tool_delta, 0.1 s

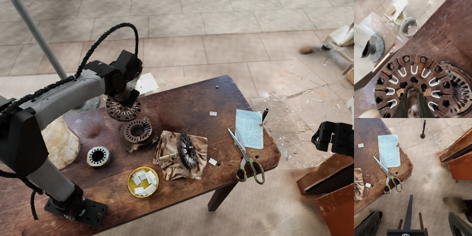R 384 462 231, 10 90 43, 96 2 -27, 93. L -190 615 495, -10 89 45, 88 29 -38, 16. Camera 772, 0 83 55, 100 0 0

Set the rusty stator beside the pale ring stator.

R500500500 L484419467518512480484
